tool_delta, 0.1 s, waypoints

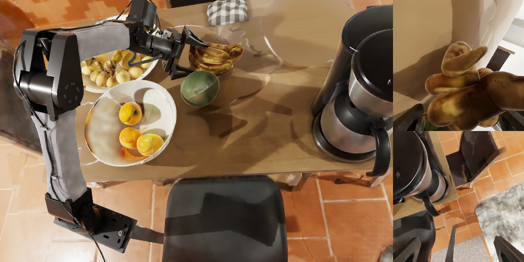R 342 365 128, 16 87 46, 95 -1 -32, 92. L -105 627 527, 82 57 3, 52 -76 38, 91. Camera 689, -15 89 42, 99 17 0

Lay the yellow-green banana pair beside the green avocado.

R500500500500500500500 L503508445501506502501
